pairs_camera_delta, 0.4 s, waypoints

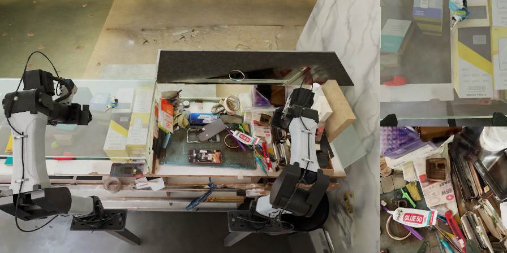R 371 -14 889, 12 6 99, 93 34 -13, 36. L -401 -32 763, 1 10 99, 100 1 -1, 92. Camera 938, 1 -56 -83

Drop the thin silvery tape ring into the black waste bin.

R: position x=-62 y=-144 z=+67 rotation rx=+11.1 ry=-4.7 rz=-17.5 grip=-5 | L: position x=+0 y=+0 z=+0
